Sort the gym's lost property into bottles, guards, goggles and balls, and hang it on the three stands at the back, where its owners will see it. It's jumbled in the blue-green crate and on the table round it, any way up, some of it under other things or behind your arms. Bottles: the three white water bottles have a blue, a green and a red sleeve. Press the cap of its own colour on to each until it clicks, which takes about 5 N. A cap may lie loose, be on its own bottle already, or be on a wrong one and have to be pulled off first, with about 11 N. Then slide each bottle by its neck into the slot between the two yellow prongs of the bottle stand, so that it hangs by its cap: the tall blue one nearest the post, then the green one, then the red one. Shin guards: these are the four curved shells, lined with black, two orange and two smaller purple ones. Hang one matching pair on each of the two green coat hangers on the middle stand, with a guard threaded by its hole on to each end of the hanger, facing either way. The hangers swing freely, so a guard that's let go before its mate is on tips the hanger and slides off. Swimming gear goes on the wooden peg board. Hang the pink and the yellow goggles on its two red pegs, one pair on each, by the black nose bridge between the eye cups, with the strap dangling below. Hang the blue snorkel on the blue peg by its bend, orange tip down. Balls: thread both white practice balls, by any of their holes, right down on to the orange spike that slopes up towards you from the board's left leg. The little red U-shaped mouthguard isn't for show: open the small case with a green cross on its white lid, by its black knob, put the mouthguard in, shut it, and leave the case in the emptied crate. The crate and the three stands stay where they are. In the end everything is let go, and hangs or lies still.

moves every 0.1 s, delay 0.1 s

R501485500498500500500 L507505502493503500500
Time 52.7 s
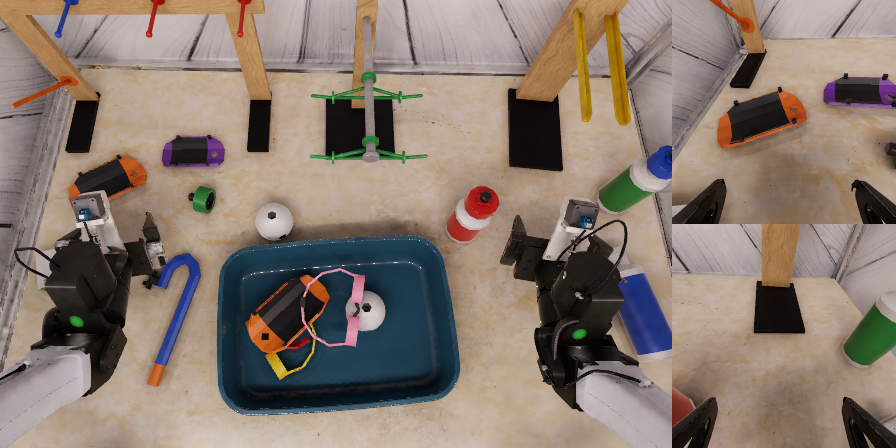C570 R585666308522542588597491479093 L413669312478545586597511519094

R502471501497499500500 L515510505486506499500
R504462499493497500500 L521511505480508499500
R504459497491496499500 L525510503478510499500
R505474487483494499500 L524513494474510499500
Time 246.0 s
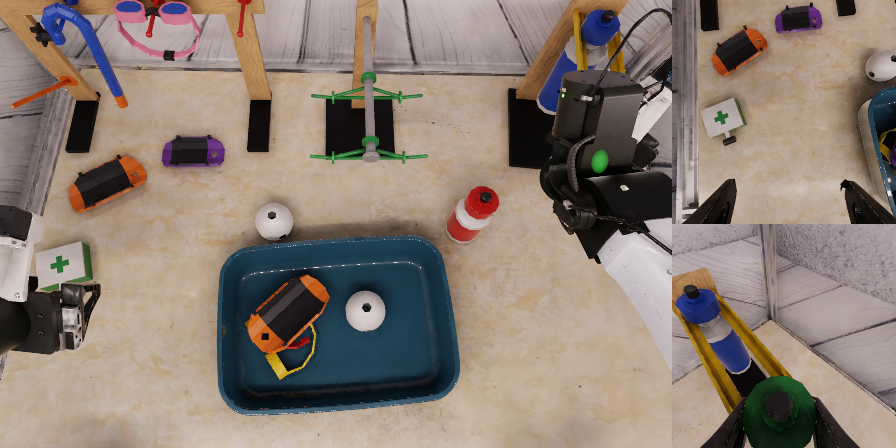C570 R593625329565544562569501427046 L418633277505584553599500489079

R501504513
R501502513
R501501513
R501502511
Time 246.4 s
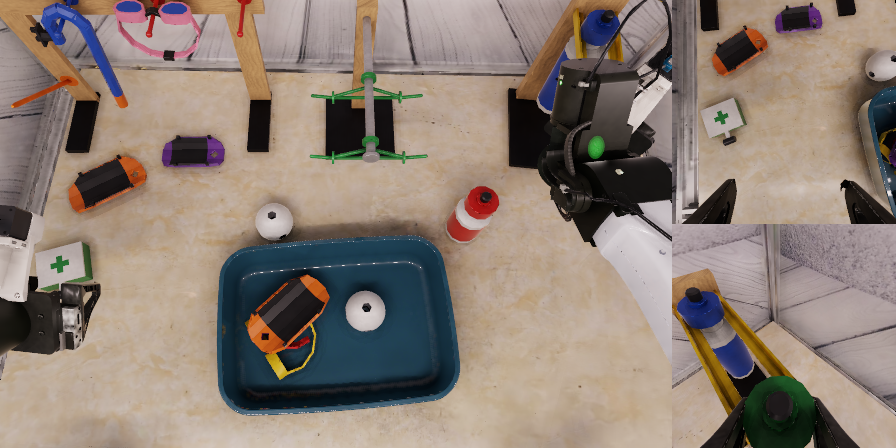C570 R593626333565545562569501427046 L418633277505584553599500489079

R500503509
R500504509
R500503510
R501503510
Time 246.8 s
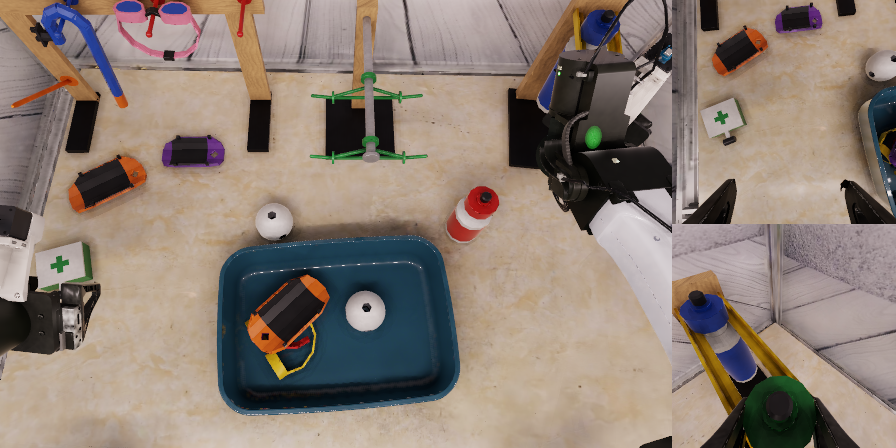C570 R594627336565545562569501427046 L418633277505584553599500489079

R501502507
R501501504
R500501502
hold
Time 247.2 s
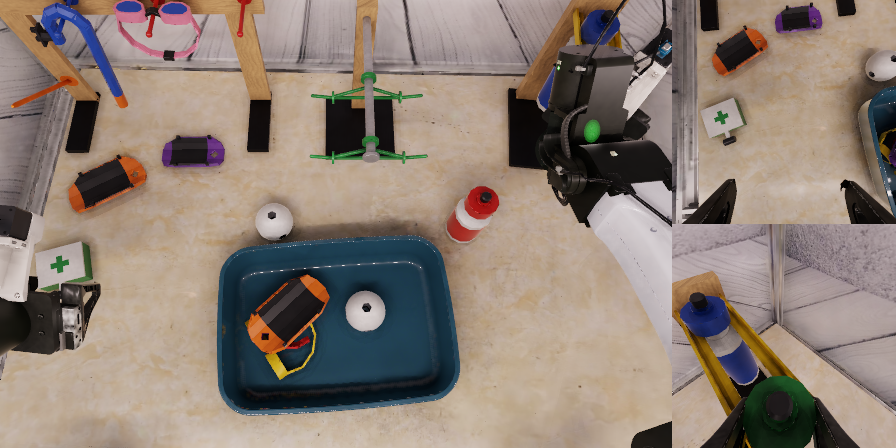C570 R594627337565545561569501427046 L418633277505584553599500489079

R499501502
hold
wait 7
R501501509
R502501519
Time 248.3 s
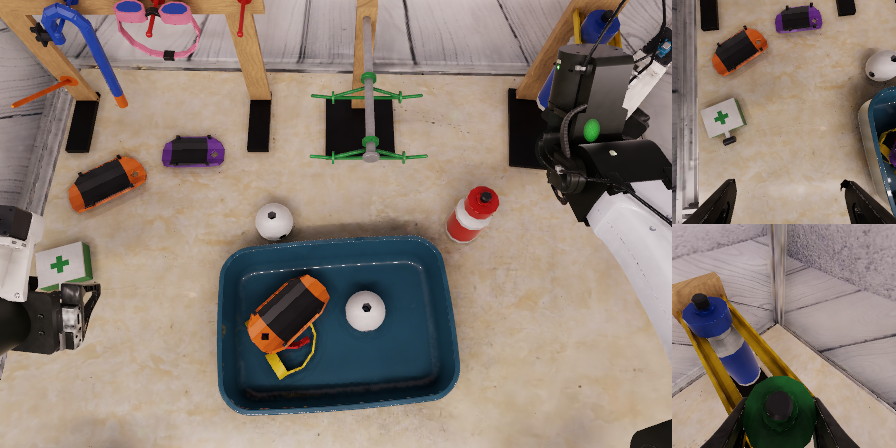C570 R594627338564545562569501427046 L418633277505584553599500489079

R503501526
R503502526500500500490
R503502522
R503503518
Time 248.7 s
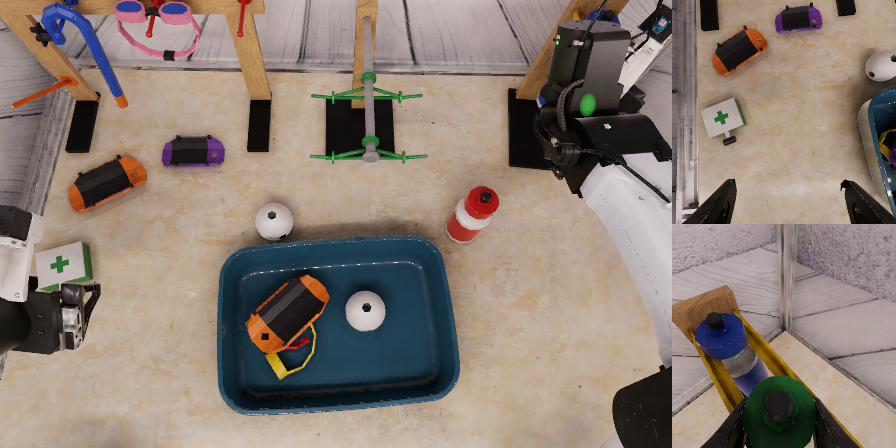C570 R595627347564544563569503427046 L418633277505584553599500489079

R502502514
R501503507
R501503505
R501503504
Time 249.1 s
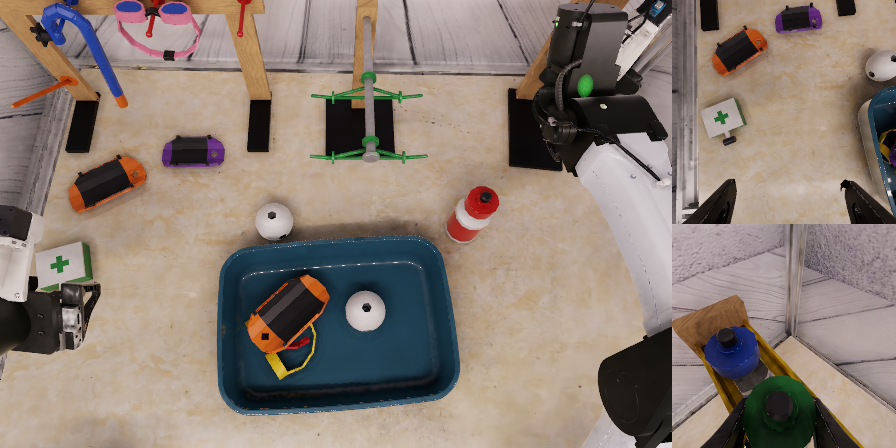C570 R595627353564543563569504427046 L418633277505584553599500489079

R501503506
R502503506
R501503503
R501504503
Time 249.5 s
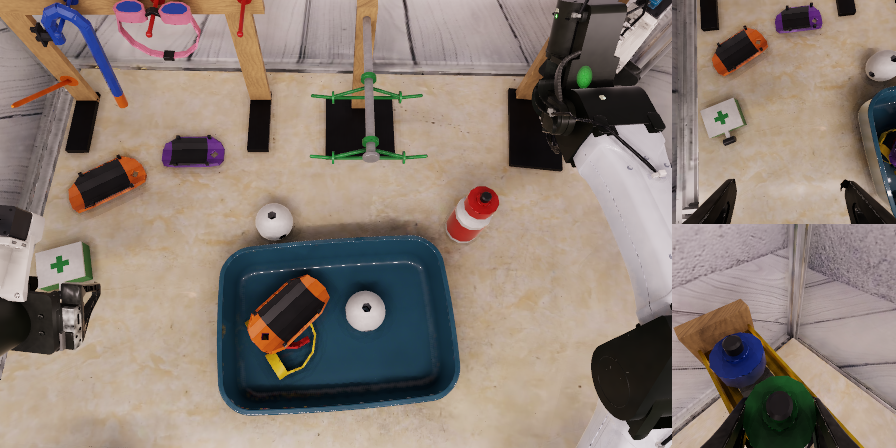C570 R596627356564543563569504427046 L418633277505584553599500489079

R501505503
R501505503
R501505501
R500505499
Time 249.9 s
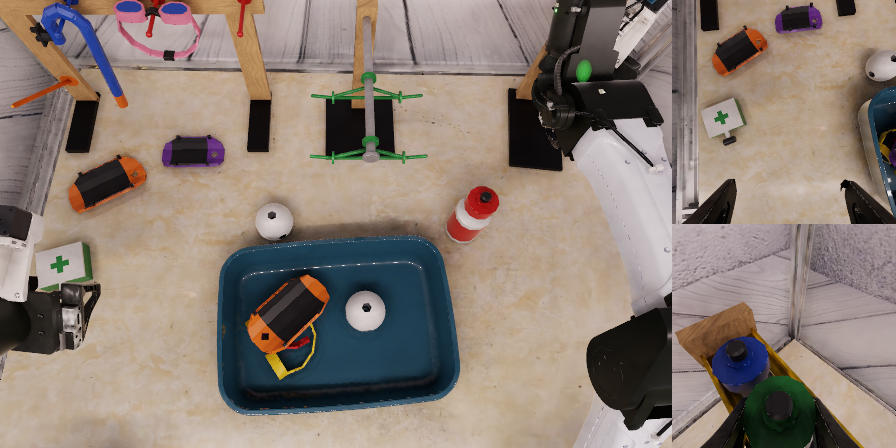C570 R596627357564543563569504427046 L418633277505584553599500489079

R501505498
R500505498
R501505498
R500505498
R500504498
R500504498
R500504498
R500505498
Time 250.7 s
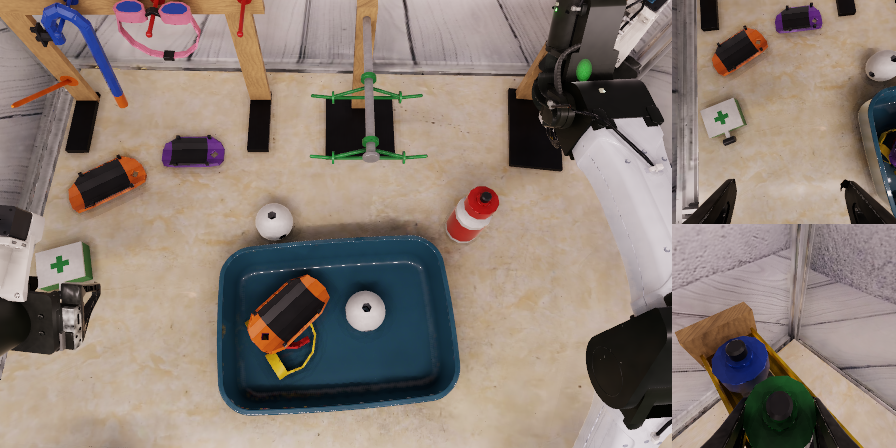C570 R596627357564543563569503427046 L418633277505584553599500489079

R500504499
R500504499
R500504499
R501504499
R500504499
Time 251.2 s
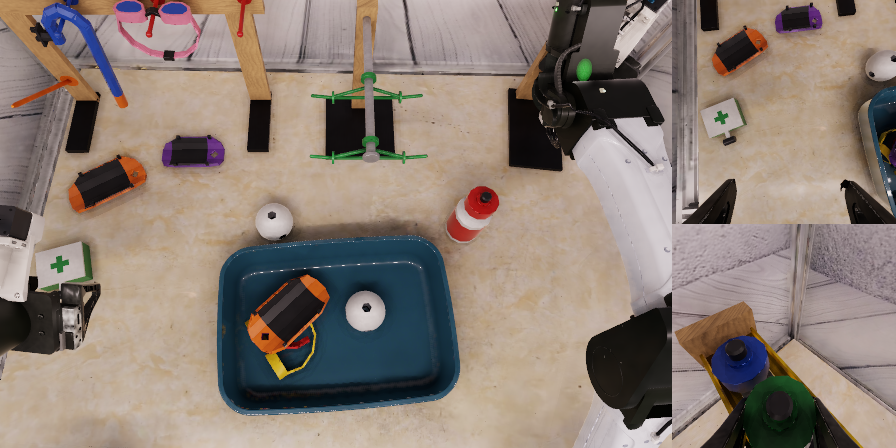C570 R596627357564544563569503427046 L418633277505584553599500489079

R499505499499499500507
R498505499
R498505499499499500509
R498505499
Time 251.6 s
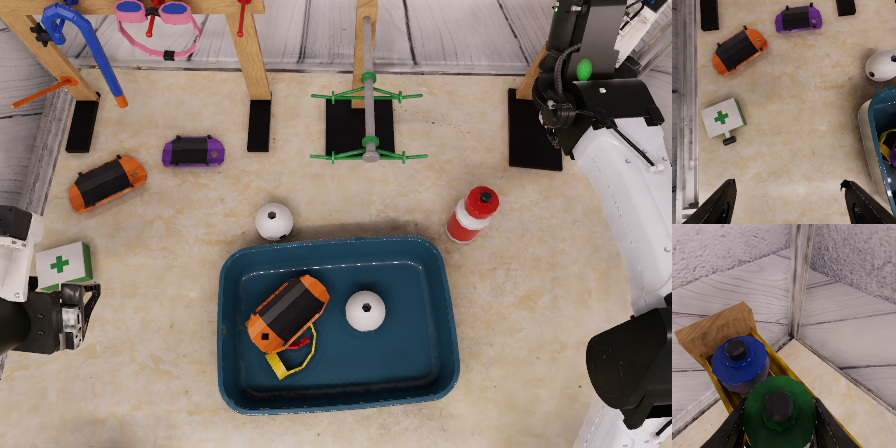C570 R596627357564544563569503427046 L418633277505584553599500489079

R498505499
R498505499
R498505499
R498504499
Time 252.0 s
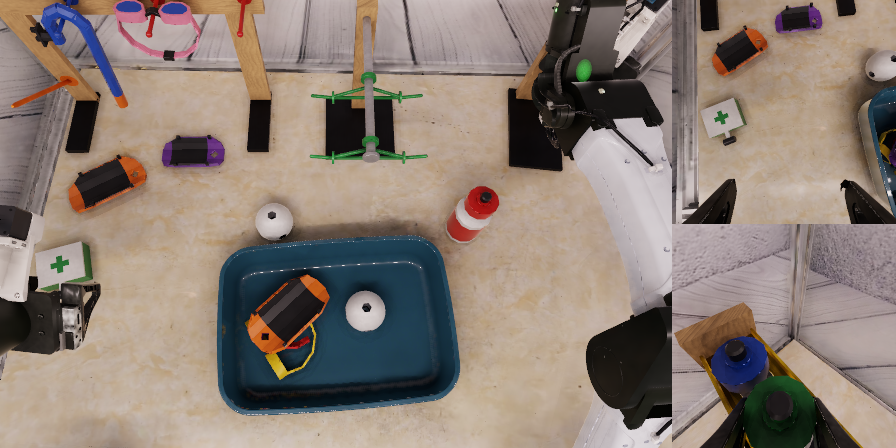C570 R596627358565543563569503427046 L418633277505584553599500489079

R498504498
R498504498
R498504498
R498504498
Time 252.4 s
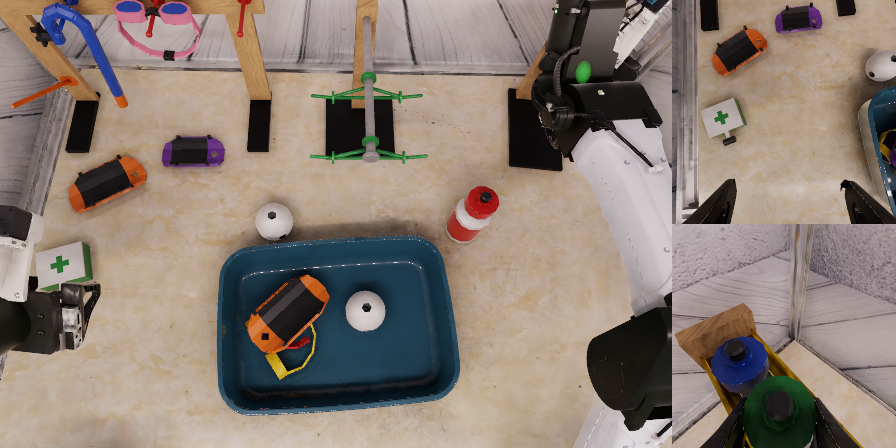C570 R596627358565542563569504427046 L418633277505584553599500489079

R499503498
R500503498
R500503498
R499502499498500499514
R499502499
R499502500499500500495
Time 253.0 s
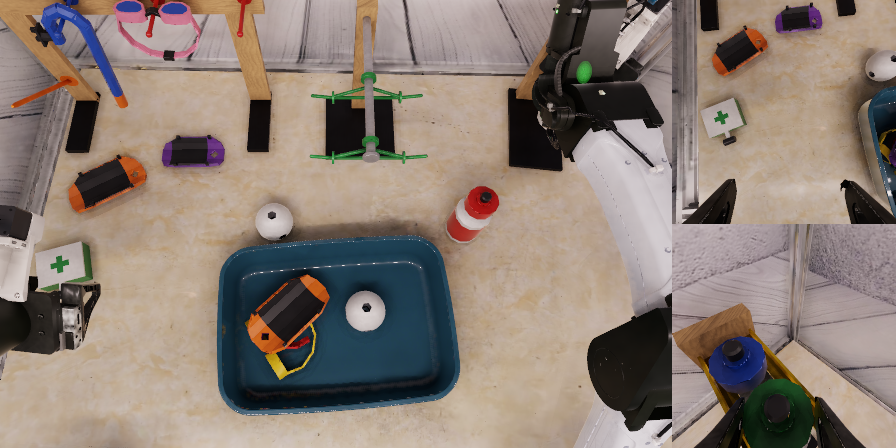C570 R596627357565543563569503427055 L418633277505584553599500489079

R501503499499500500487
R502503499499501500492
R501502499
R500502499
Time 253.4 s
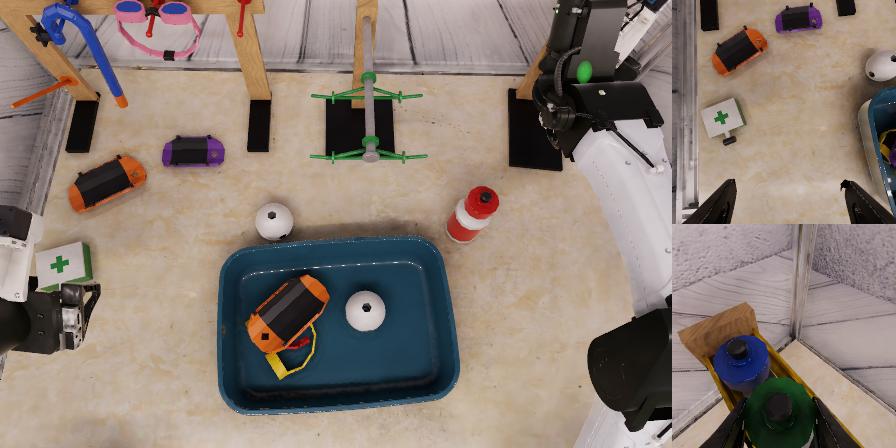C570 R596627358564543564569504428047 L418633277505584553599500489079

R500502499
R501502499
R502500499499501500506
R501498499499501500506
R501498500500500500505
R500499501
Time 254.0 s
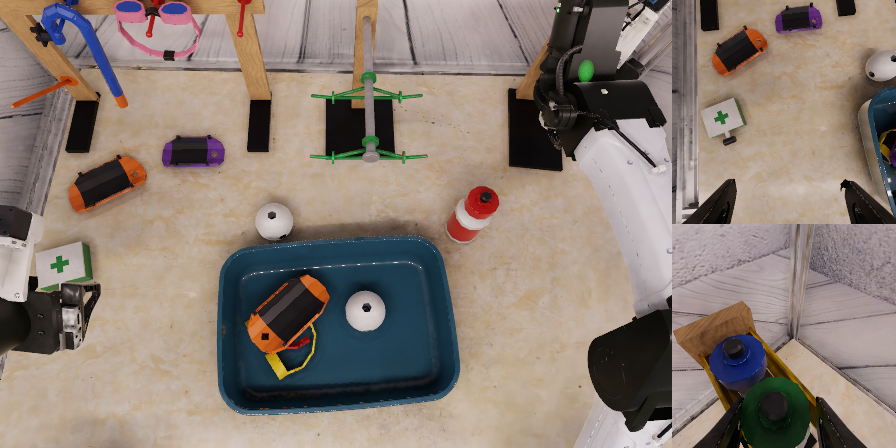C570 R596627357564544563569502428053 L418633277505584553599500489079

R500499502
R499499503
R499499503
R491490495501500500514
R483482488501500500514
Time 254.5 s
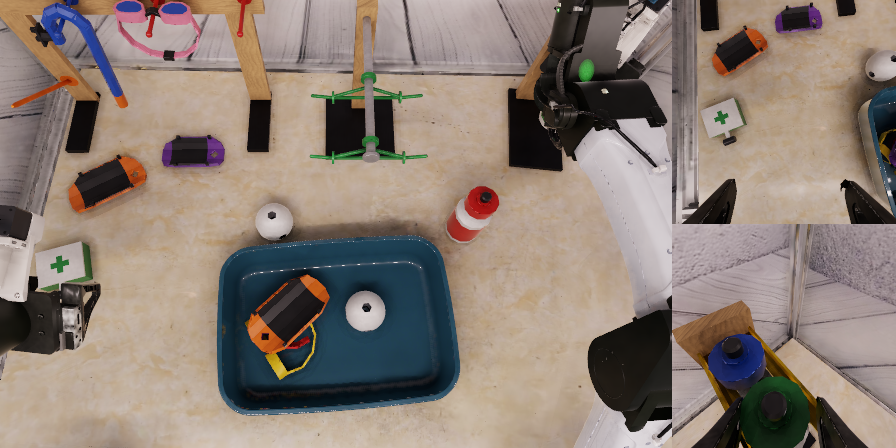C570 R596627357564544563569502428056 L418633277505584553599500489079

R477472479501500500508
R472462473
R470452469505498501500
R472440468510498502500
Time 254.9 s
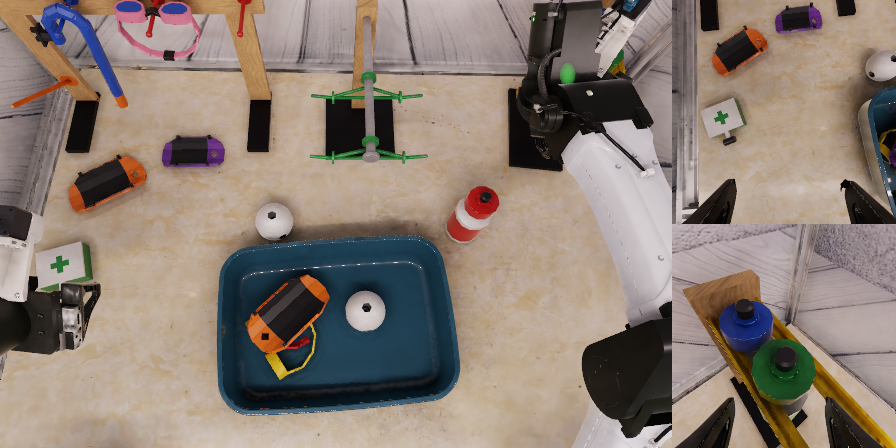C570 R589629351563550559571493430067 L418633277505584553599500489079

R478438471513498502500
R480444469513495504500
R480455467512492504500
R481462470511490505500
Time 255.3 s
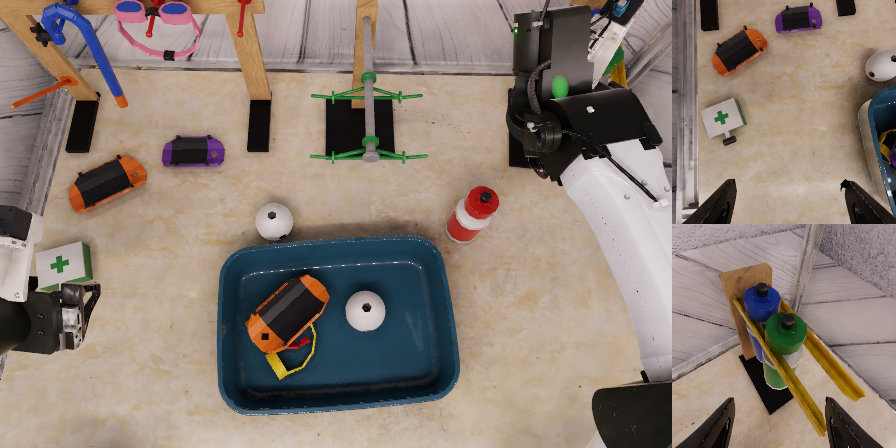C570 R580623341558553562576491436067 L418633277505584553599500489079

R478465473512487506500
R476467475514485507500
R478468479514485507500
R477469480515485507500
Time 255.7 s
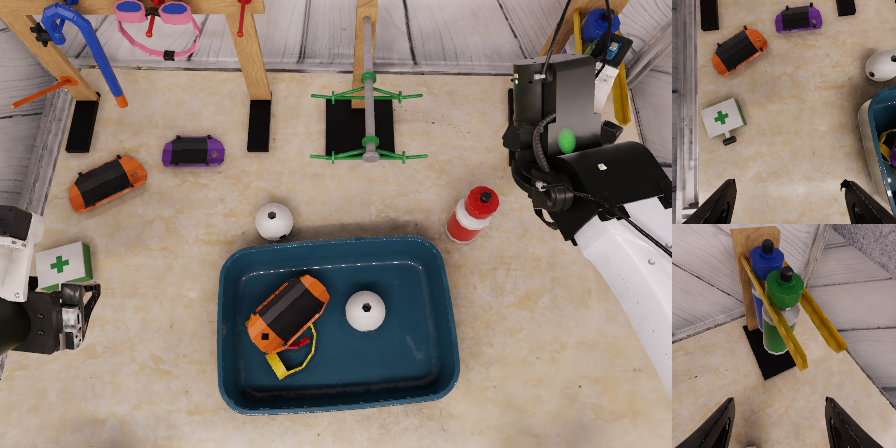C570 R575626327548559565584490447067 L418633277505584553599500489079

R477469481516484507500
R478473480516484507500
R478475479516484507500
R478475481517484507500
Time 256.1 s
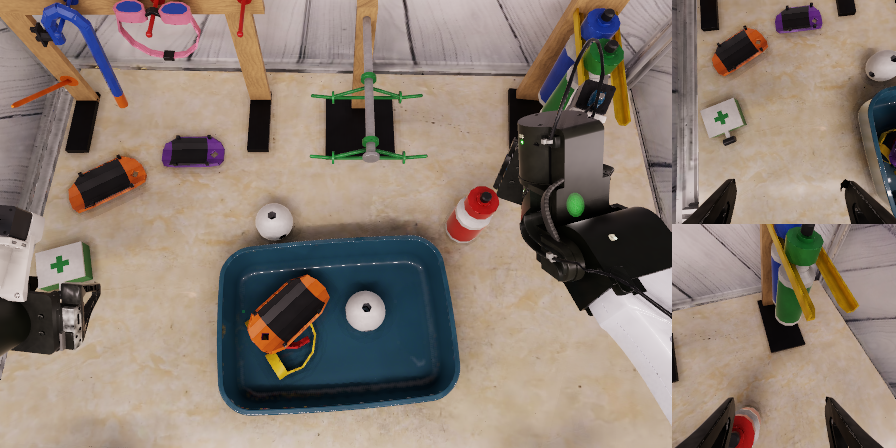C570 R570630316536563569592491461067 L418633277505584553599500489079

R478478481517484507500
R478480482517484507500
R478482483517484508500
R479482483517484508500
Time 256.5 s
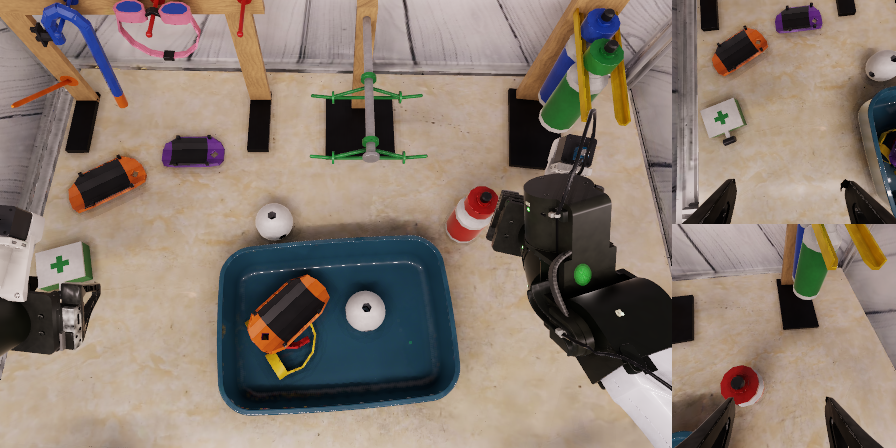C570 R565637304522565573597493476067 L418633277505584553599500489079

R479486486517484508500
R479488490518485507500
R479488495518486507500
R481480503518489507500
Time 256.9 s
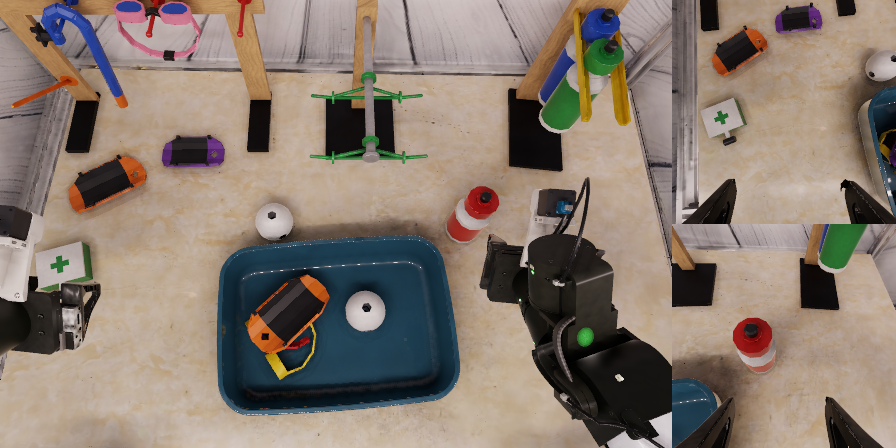C570 R562646293509567574600496491067 L418633277505584553599500489079

R484474516518492507500
R487470526519495507500
R489472529518497507500
R491476529517498506500
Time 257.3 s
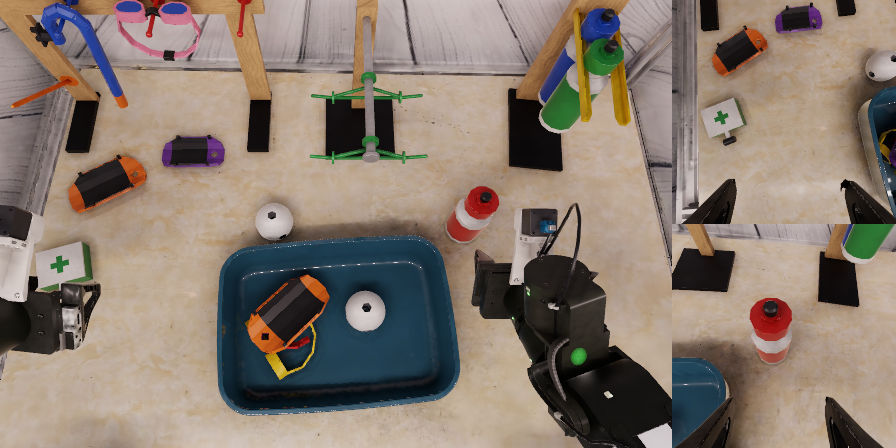C570 R558651292501566575600498500067 L418633277505584553599500489079

R494475527516499506500
R495472526517500506500
R495471526517500506500
R495471525517500505500
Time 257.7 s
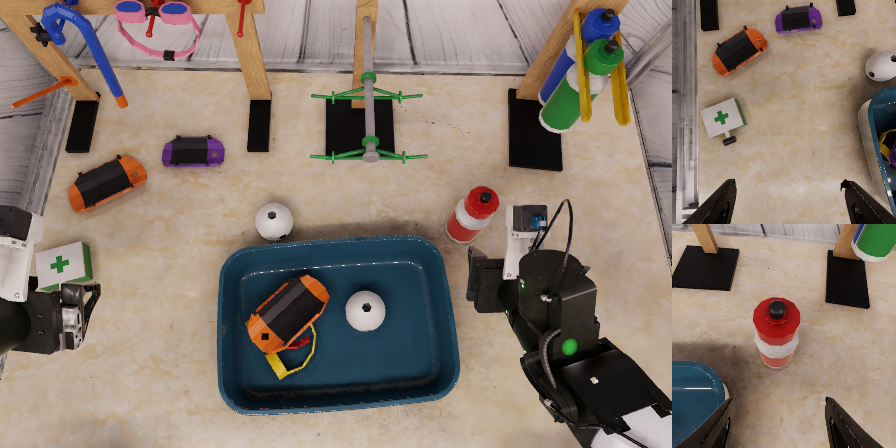C570 R558654294499566575600499503067 L418633277505584553599500489079

R496472525516500505500
R496470524516501505500
R496468522516501505500
R496467520516501505500
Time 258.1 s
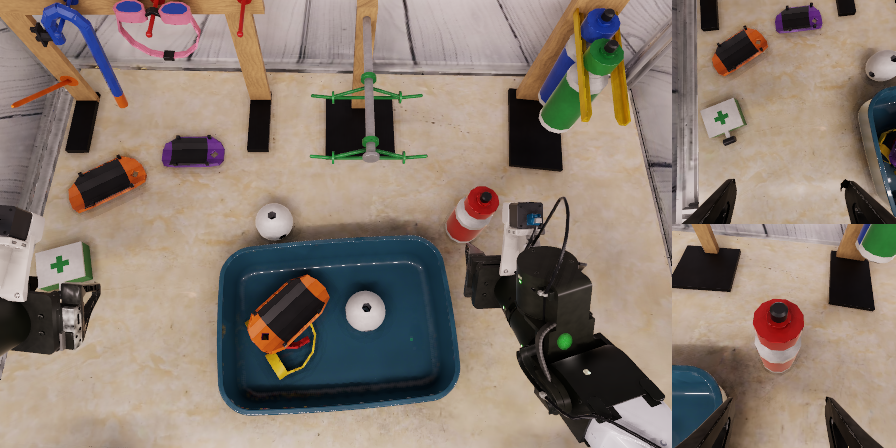C570 R557656296498565576600499504067 L418633277505584553599500489079

R497467519515501505500
R497467519515501505500
R497467518515502505500
R497468517514502504500
